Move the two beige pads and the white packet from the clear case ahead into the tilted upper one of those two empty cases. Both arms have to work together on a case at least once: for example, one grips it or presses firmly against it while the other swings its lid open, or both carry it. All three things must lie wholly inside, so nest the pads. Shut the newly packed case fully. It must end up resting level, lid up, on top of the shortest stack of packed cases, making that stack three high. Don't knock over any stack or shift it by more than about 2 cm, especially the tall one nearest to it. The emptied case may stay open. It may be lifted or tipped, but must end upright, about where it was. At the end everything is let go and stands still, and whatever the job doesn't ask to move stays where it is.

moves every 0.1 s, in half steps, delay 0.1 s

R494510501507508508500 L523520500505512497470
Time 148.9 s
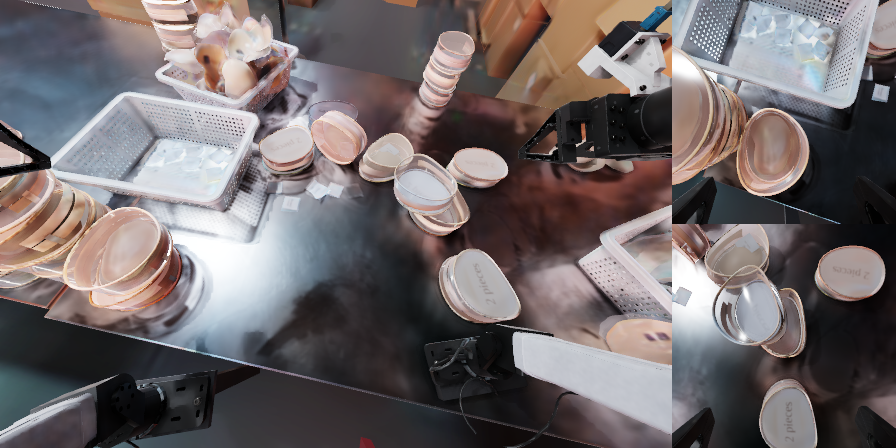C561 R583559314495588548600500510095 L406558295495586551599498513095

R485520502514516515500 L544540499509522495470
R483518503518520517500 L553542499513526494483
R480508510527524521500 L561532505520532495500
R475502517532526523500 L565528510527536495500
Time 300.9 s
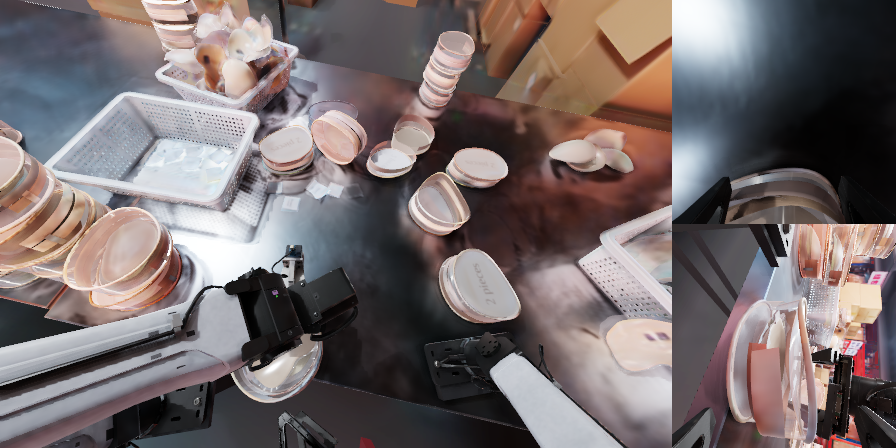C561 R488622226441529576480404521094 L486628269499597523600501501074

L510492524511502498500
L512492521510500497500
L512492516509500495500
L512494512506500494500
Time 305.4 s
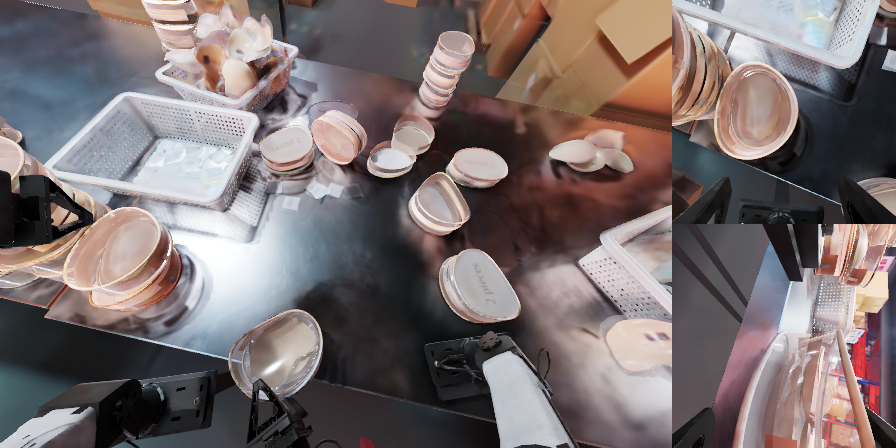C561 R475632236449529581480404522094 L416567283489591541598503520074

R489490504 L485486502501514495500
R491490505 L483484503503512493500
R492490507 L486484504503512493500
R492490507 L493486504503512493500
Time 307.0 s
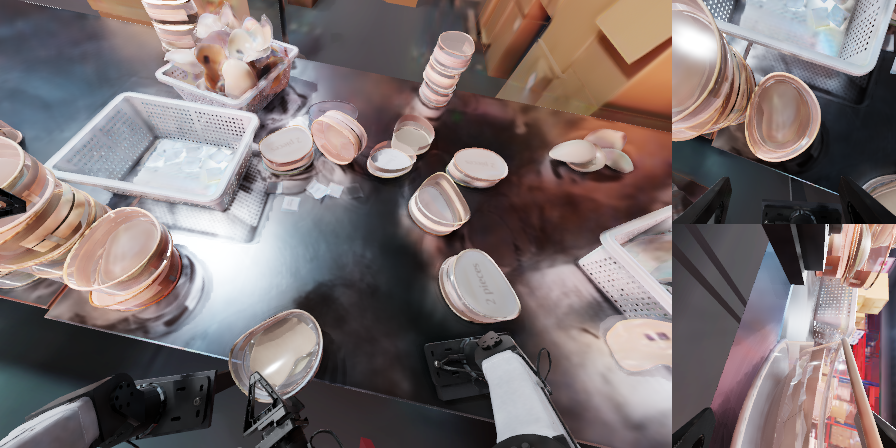C561 R473632238448529580480404522094 L406561283492590542599502517074

R497494499 L508500505
L504500502
hold
hold
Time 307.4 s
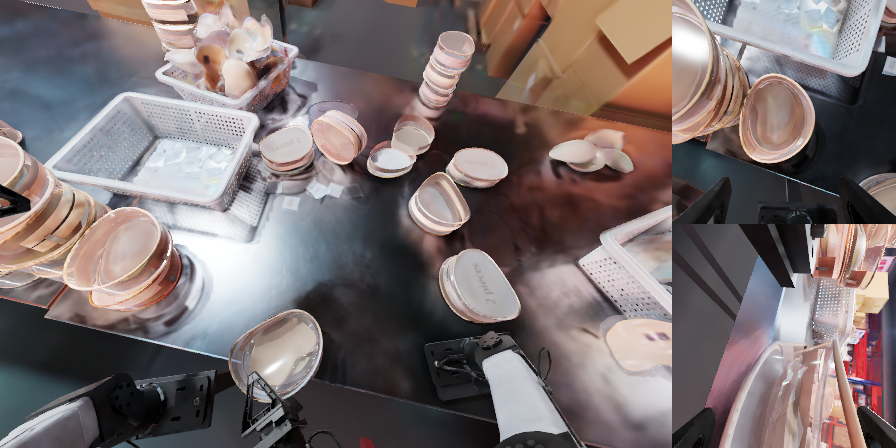C561 R473631238448529580482404522094 L407561284494590543599499515074

hold
hold
hold
hold
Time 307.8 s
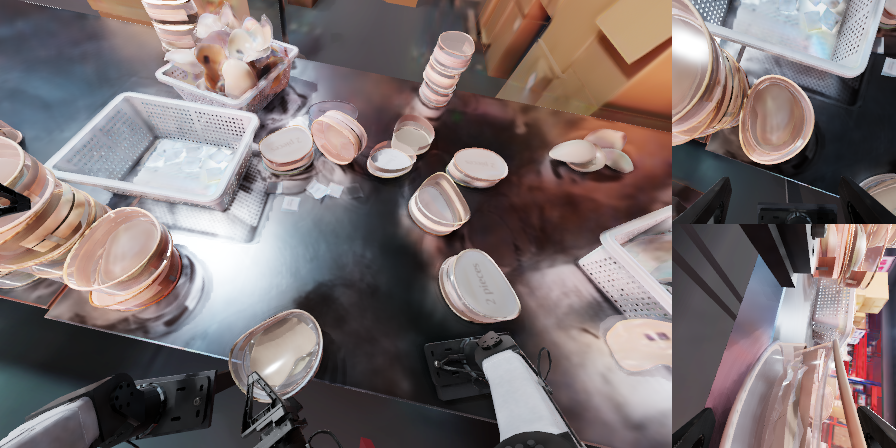C561 R473631238448529580482404522094 L407561284494590544599499515074

hold
hold
R501498502500500500495
R501496502500500500495
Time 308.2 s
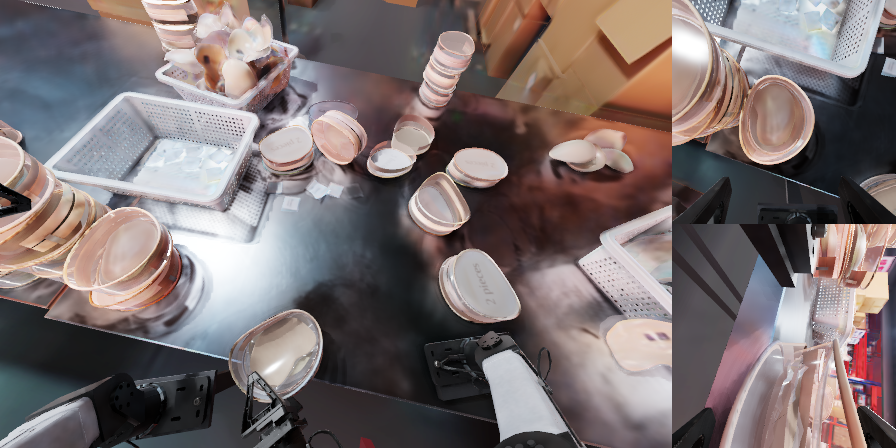C561 R473631238448529580482404522093 L407561284494590544599499515074

R500496500500500500491
R497496499501500502491
R497494499499500503491
R497494499499500503491
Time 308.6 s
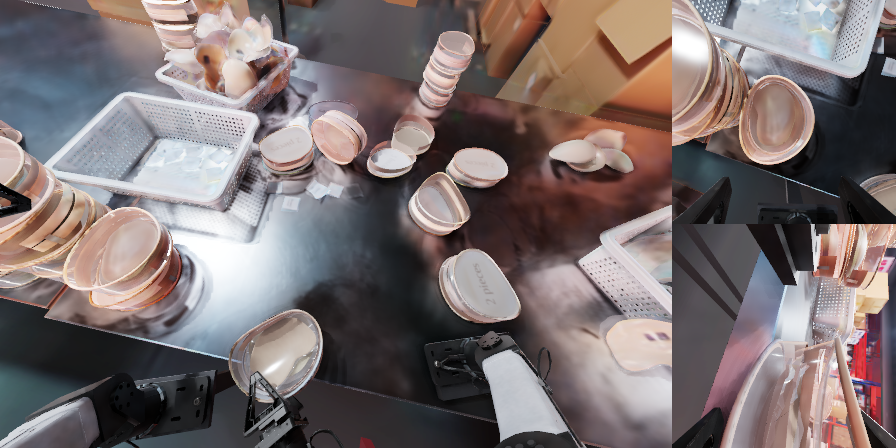C561 R473631238448529580481404522082 L407561284494590544599499515074

R500496500500500500491
R500500500500500500491
R500502500500500500491
R500502500500500500491
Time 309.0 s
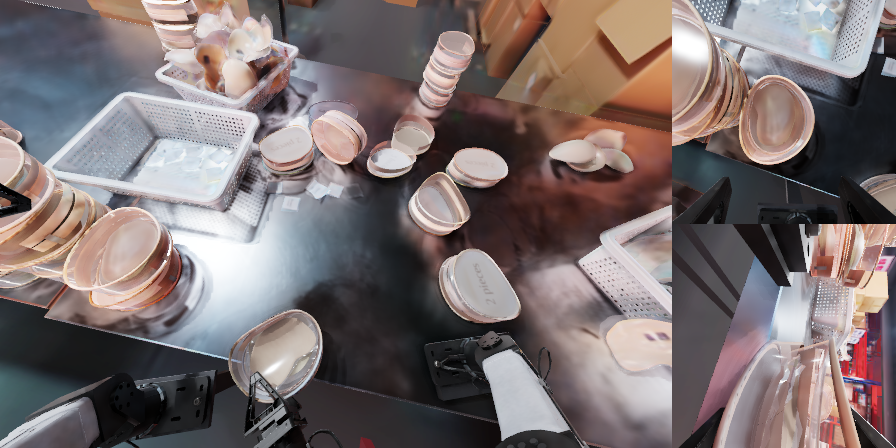C561 R473631238448529580482404522074 L407561284494590544599499515074

R500502500500500500495
R500502500500500500495
R500494500500500500495
R500484500500500500506
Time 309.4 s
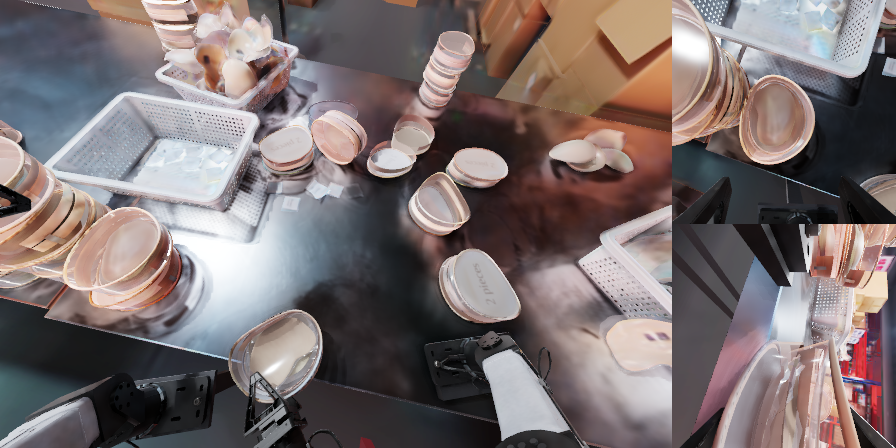C561 R473631238448529580482404522074 L407561284494590544599499515074

R500476500
R500468500
R500454507502498499500
R498446515503494501500
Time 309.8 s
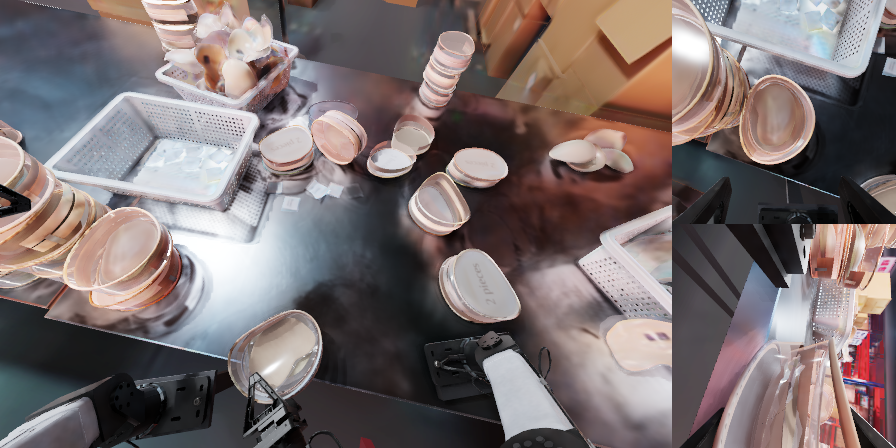C561 R473629238447530579481405524074 L407561284494590544599500515074

R493440523505492501500
R486436527504488502500
R482450516505492504500
R483464503503494505500
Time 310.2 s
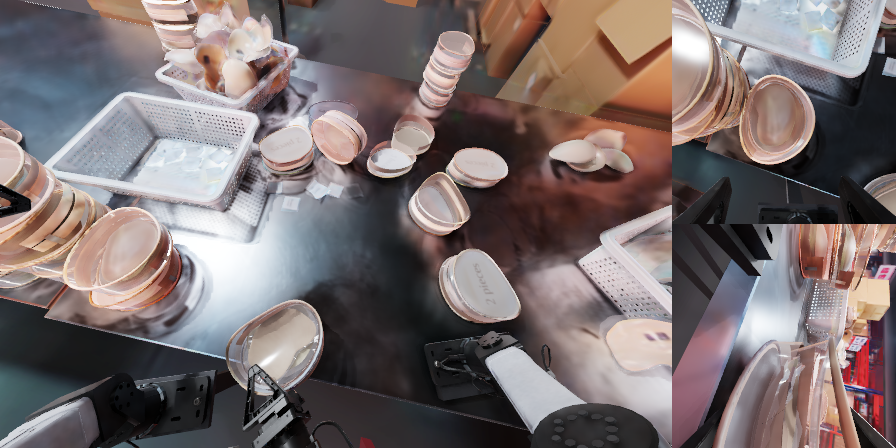C561 R473622242444531577478405523074 L407561284494590544599500515074

R485476495503496505500
R491484496
R493484497
R496484498
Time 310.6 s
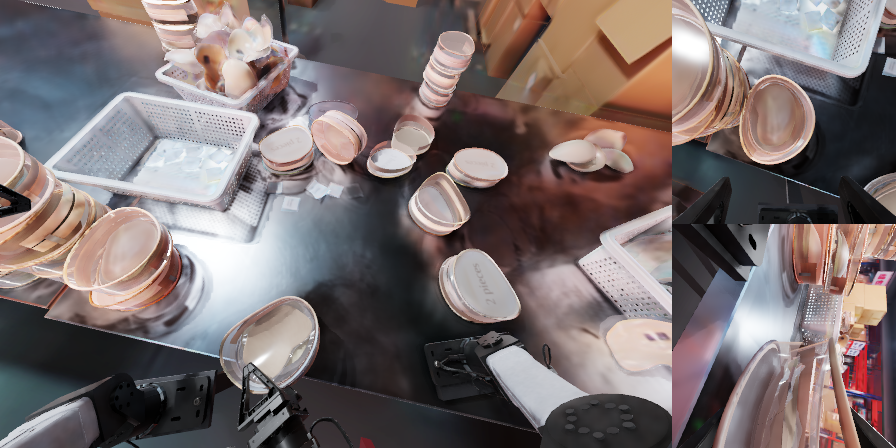C561 R472621242443531576478405522074 L407561284494590544599500515074

R496486498
R498486501
R498488501
R499490503
